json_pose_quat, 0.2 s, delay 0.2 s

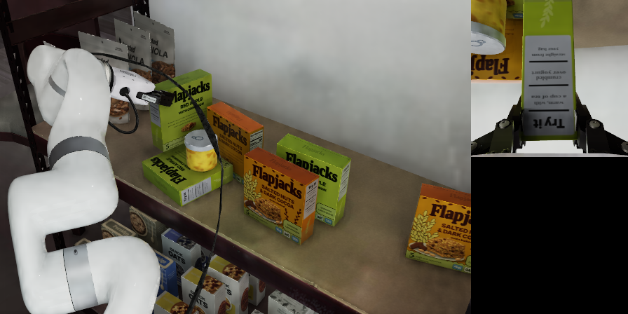R 532 444 194, 85 -18 -50, 21 98 0, 40. Camera -213 -326 744, 66 50 -56, 60 -80 0
{"arm": {"position": [0.532, 0.444, 0.194], "rotation": [0.498, 0.089, 0.861, -0.053], "gripper": 0.040}}

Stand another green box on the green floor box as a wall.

{"arm": {"position": [0.537, 0.429, 0.184], "rotation": [0.500, 0.093, 0.859, -0.053], "gripper": 0.000}}
